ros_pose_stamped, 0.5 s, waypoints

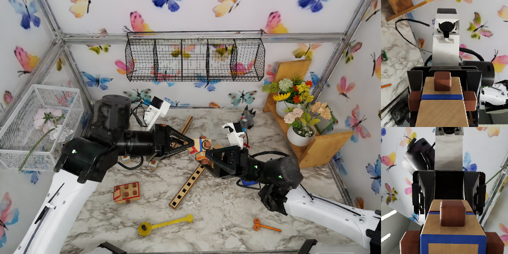R 184 25 399, 4 92 40, 33 37 -87, 53. L 203 69 423, 19 -93 -32, -33 -36 87, 31. Camera -120 62 867, 65 0 -76, -1 -100 0
right_pose: {position: {x: 0.1840, y: 0.0247, z: 0.3992}, orientation: {x: -0.541, y: -0.078, z: -0.151, w: 0.823}}
right_gripper: {position: 0.0532}
left_pose: {position: {x: 0.2030, y: 0.0693, z: 0.4228}, orientation: {x: 0.807, y: -0.084, z: 0.173, w: 0.559}}
left_gripper: {position: 0.0305}

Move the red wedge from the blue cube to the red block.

right_pose: {position: {x: 0.1908, y: 0.0225, z: 0.3962}, orientation: {x: -0.543, y: -0.062, z: -0.156, w: 0.823}}
right_gripper: {position: 0.0151}
left_pose: {position: {x: 0.2009, y: 0.0711, z: 0.4268}, orientation: {x: 0.808, y: -0.084, z: 0.173, w: 0.557}}
left_gripper: {position: 0.0152}
